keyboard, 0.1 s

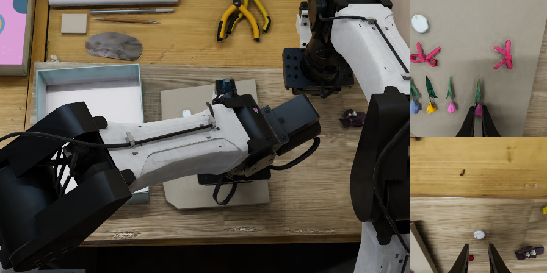R 213 817 375, 1 100 1, 100 -1 3, 26. L 80 818 243, -2 98 18, 100 0 9, 11. Camera 851, 5 94 33, 100 -6 0

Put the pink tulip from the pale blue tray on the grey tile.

R> x1 L> x4
